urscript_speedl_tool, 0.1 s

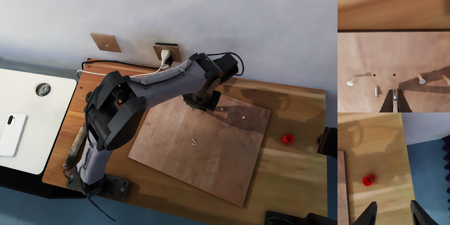R 374 613 114, 12 95 30, 93 0 -37, 51. L 44 708 268, 1 100 0, 92 -1 -39, 7. Camera 738, -9 94 33, 100 10 0

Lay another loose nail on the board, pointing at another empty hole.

speedl(in_tool([0.000, 0.000, 0.000, 0.00, 0.00, 0.00]), a=5) # right
rq_move(110) # right
speedl(in_tool([0.003, 0.000, -0.001, 0.00, 0.00, 0.00]), a=5) # left
rq_move(205) # left
